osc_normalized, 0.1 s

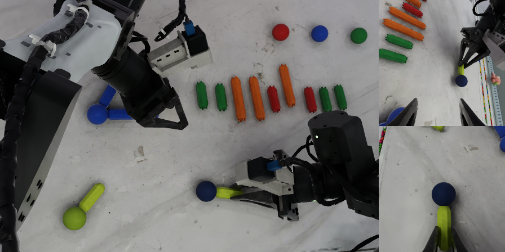R 155 -104 20, 7 73 -68, 99 -11 -2, 16. L 270 8 87, -30 -75 -59, -84 -8 53, 53. Camera 3 201 728, 34 -30 -89, -11 -95 27

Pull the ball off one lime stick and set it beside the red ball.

[0.007, 0.003, 0.032, 0.014, -0.004, -0.012, 1.00, 0.000, 0.000, 0.000, 0.000, 0.000, 0.000, -0.12]
